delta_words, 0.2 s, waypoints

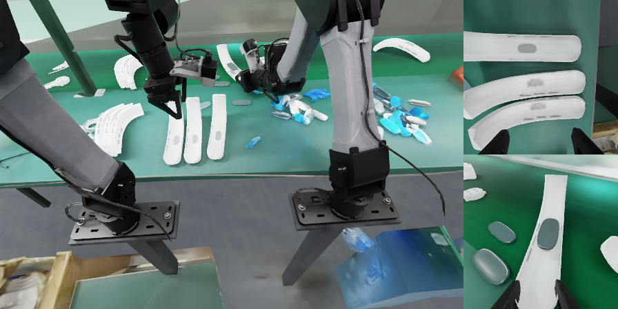R 23 432 714, -54 36 76, 81 1 58, 37. L -134 330 428, 19 98 -1, -4 -1 -100, 61. Camera 458, -3 77 64, 100 3 0

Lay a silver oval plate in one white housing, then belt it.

R left 2 up 4 away 1 tipaway 1 ccw 1 tipleft 1 close 37 L right 0 tipaway 0 close 1
